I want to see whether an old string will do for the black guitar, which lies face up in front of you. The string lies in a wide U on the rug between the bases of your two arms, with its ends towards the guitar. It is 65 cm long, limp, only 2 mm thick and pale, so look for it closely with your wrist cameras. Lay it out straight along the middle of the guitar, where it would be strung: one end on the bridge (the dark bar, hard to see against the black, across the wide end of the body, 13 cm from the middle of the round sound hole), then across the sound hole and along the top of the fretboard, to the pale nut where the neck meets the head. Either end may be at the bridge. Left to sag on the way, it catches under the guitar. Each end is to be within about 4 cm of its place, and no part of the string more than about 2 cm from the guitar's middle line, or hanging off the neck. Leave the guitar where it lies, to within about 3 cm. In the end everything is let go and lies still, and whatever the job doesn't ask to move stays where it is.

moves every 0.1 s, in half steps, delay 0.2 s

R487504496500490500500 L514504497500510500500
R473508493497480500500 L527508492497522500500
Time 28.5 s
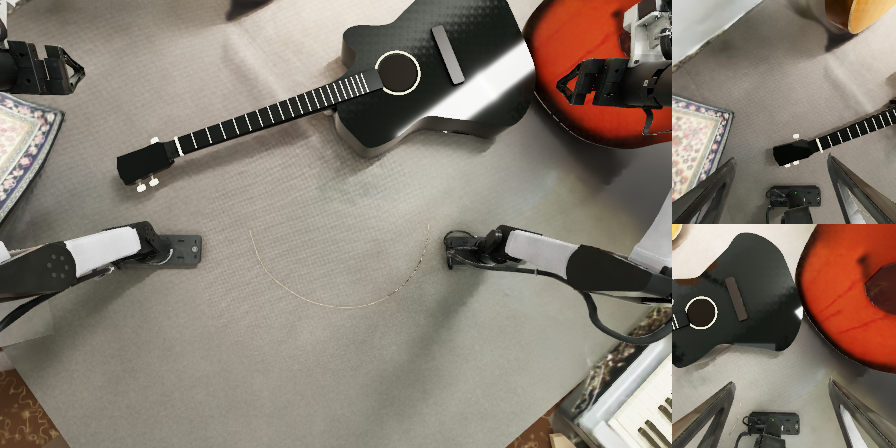C585 R614633318497589546600503500092 L393630321501588547600500499092

R454512487497468500500 L546514486497536500500
R440512481497456500500 L562514479497550500500
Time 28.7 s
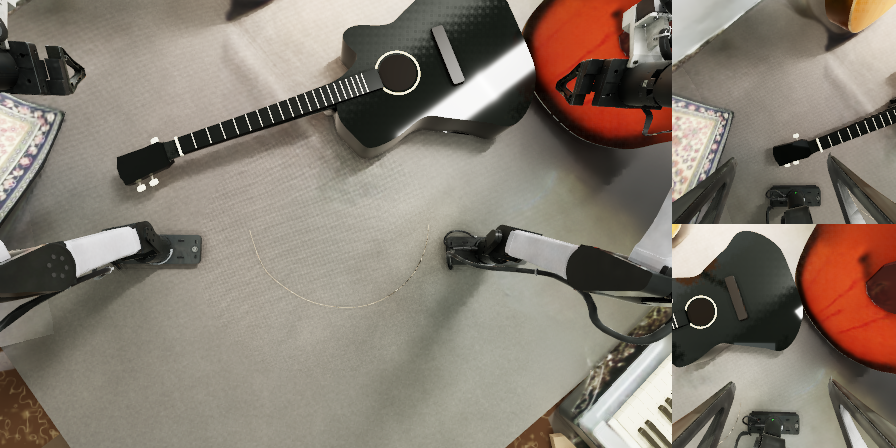C585 R614634318496589545600503501092 L394631320501589546600500498092

R424522463496444499500 L586522463494566500500
R411524451497432497500 L601526450496576502500
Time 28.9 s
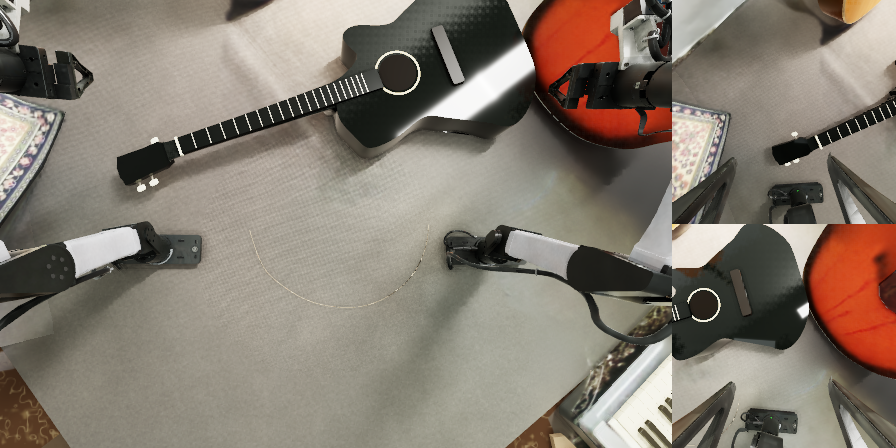C585 R611636318493590543600504509092 L397633320504590544599500490092

R404530433496424496500 L612536435496586502500
R402536426496420496500 L616542425494590503500
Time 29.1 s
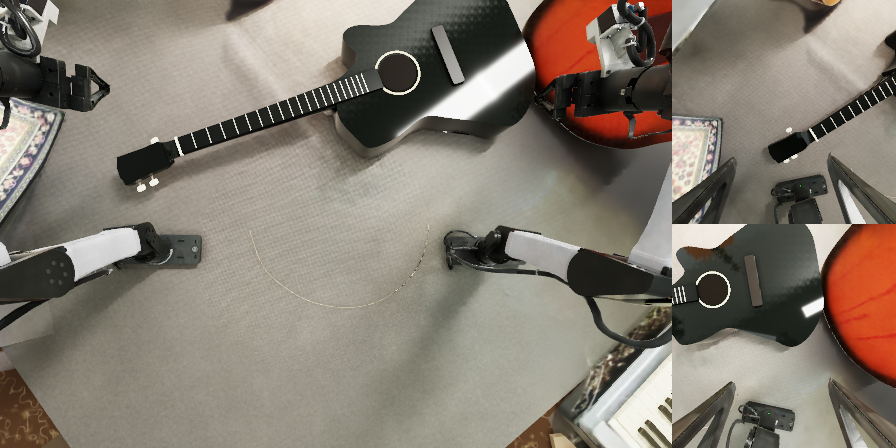C585 R605639315487591539597504522092 L403635317511591540597500474092

R406546416494418494500 L614548416493592504500
R410552409493418493500 L613554409492592506500
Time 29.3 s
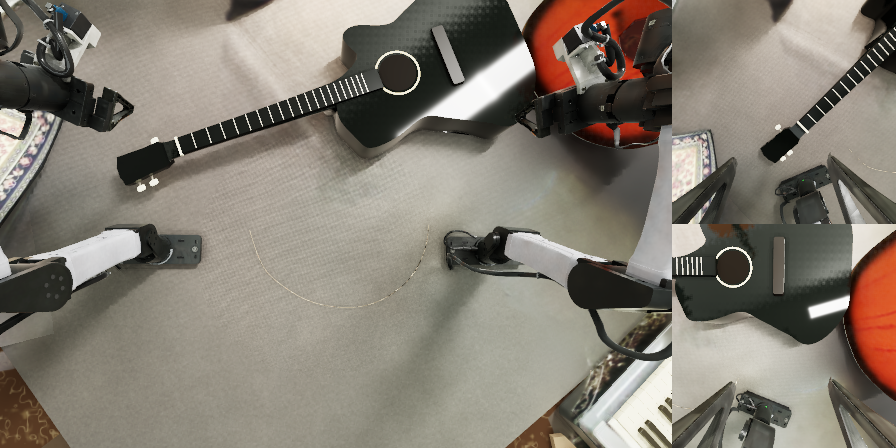C585 R597642310481592533591504541092 L412639311518592534588500453092

R419556403493418490487 L607560403492590509487
R424558400494420489487 L603562402493588510487
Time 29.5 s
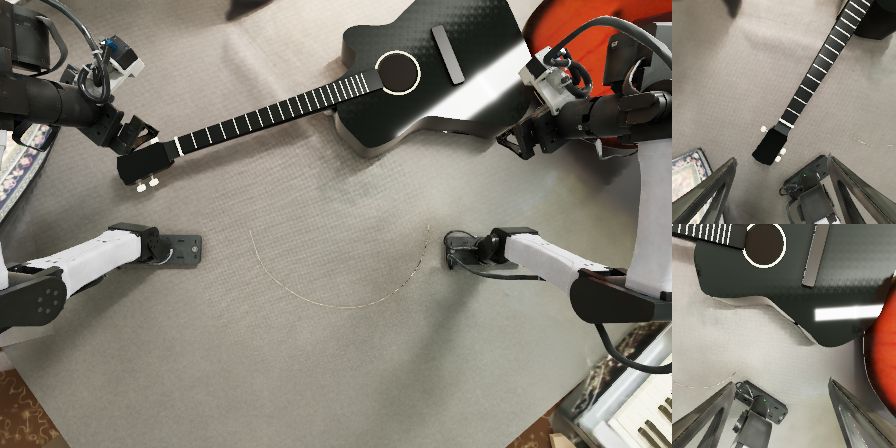C585 R590647303476594525580504560092 L422644304524594526574500433092

R433564397495422487480 L593566403497586511481
R443568398497424486486 L581570404499582513486
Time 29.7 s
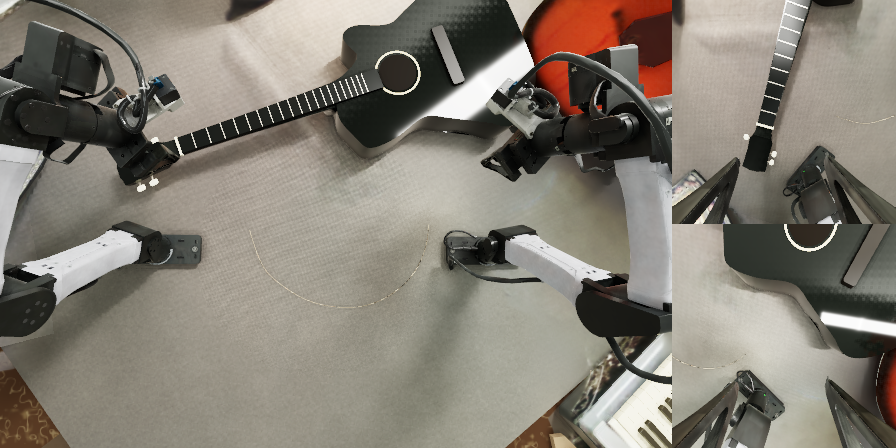C585 R582653295474595516565505576082 L431650295526595515554498416083

R451572403501426484480 L573576404502580516480
R456574408502428483486 L566578405503580517486
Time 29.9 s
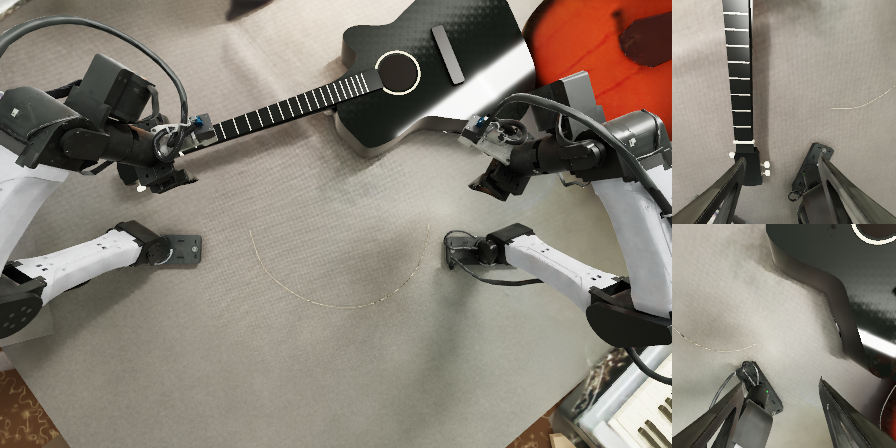C585 R576659285474596506546506589069 L439656286526596506531498405070

R464578410505430483482 L556582407505580518483
R470580413507434481489 L548588413505580521488
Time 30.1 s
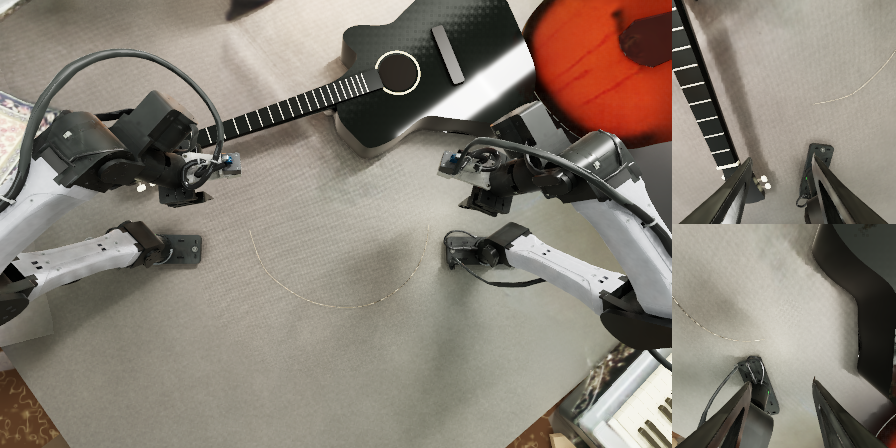C585 R571665276478598499524506597056 L446663278523597500508498400057

R480576425508440483490 L534584424508576521489
R486572437508448483495 L527578434509570520494
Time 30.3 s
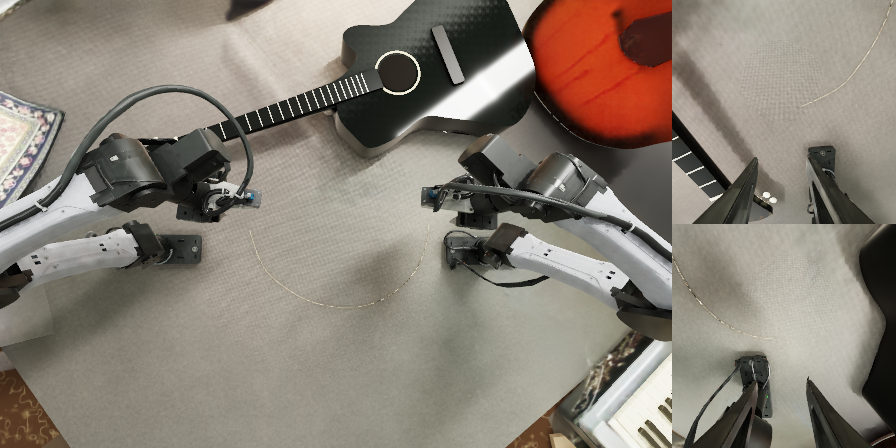C585 R568673267484599495501506600044 L451670269518598496485499401045

R493562452508456486500 L515566450510562515500
R498556462508462486500 L509558459509556511500
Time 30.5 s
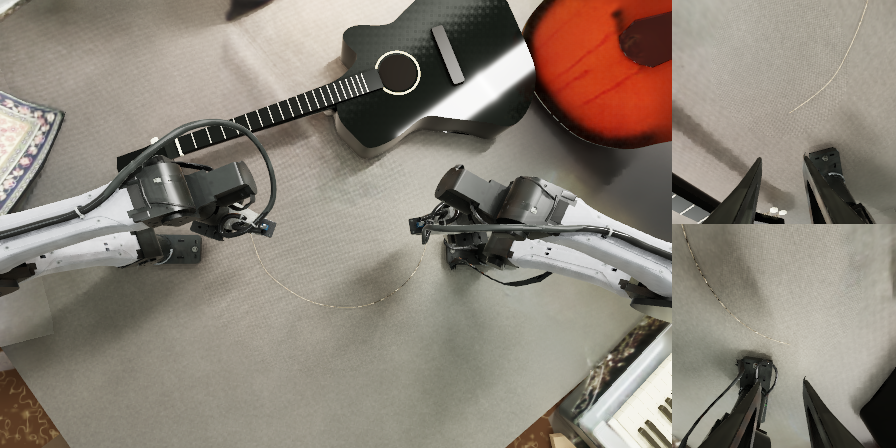C585 R566679260489599493482505598038 L454677262511599494465498406039

R498544473508468491500 L501548470509548508500
R498538479507472493500 L499542475509542508500
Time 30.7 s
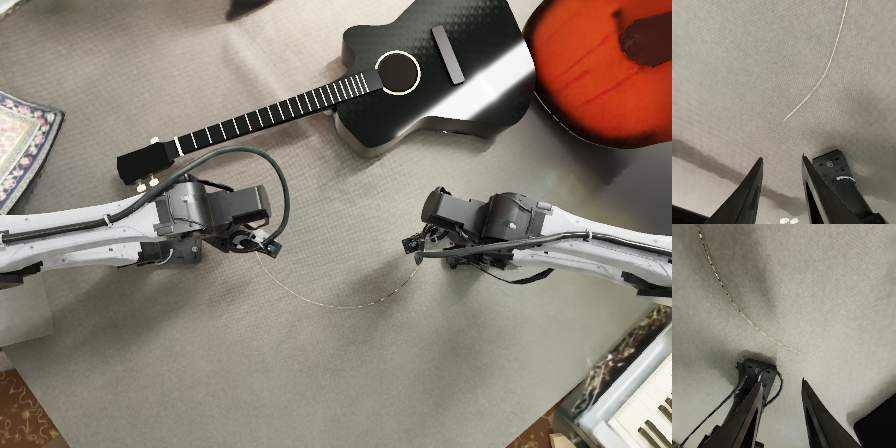C585 R565685256495600493468505595037 L455683258506600494450498413037

R500532483508476494500 L497534480507536507500
R501528487507478496500 L498530484507532507500
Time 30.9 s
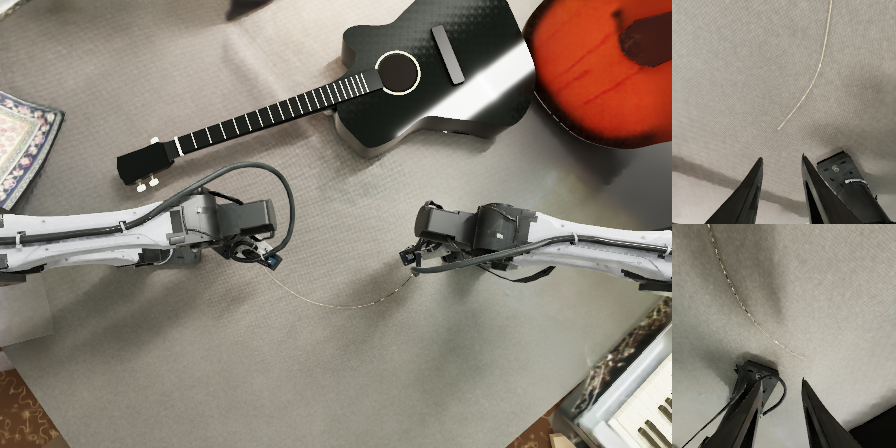C585 R565689253498600494460505591037 L456687255504600496440499420037

R500524492506480497500 L497526489506528506500
R500520494506482497500 L496524490504524504500
